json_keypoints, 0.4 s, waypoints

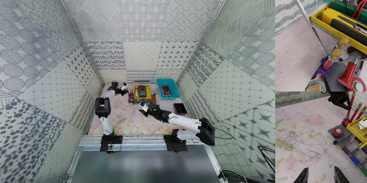R 235 18 191, 52 69 -50, 83 -55 9, 40. L 499 180 140, 42 -73 -54, -82 -56 12, 10. Camera -113 57 887, 63 -1 -77, -1 -100 0
{"right": {"points": [172.6, -64.8, 250.6, 210.0, 35.0, 188.0, 259.3, 2.0, 193.1]}, "left": {"points": [448.4, 266.8, 205.0, 486.3, 171.2, 141.4, 510.9, 187.9, 137.9]}}

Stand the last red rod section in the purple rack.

{"right": {"points": [172.6, -64.8, 250.4, 209.8, 35.2, 187.7, 259.6, 1.8, 192.9]}, "left": {"points": [447.3, 246.6, 214.8, 489.1, 165.6, 136.1, 505.5, 177.1, 135.6]}}
